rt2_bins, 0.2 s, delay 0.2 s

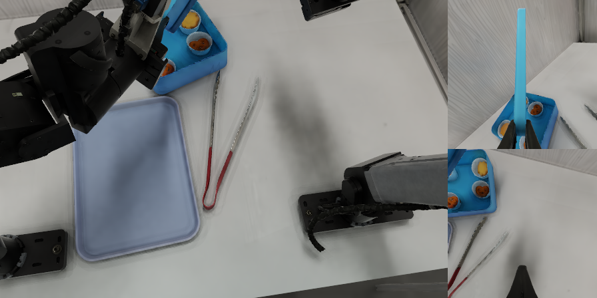R 286 -243 227, 47 12 -88, 25 -97 1, 0. L 270 -9 243, 83 -52 -19, -55 -73 -40, 12. Camera -100 -52 597, 40 -6 -92, -14 -99 0

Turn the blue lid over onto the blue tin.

0 128 128 128 128 128 128 255 137 134 114 176 104 121 255
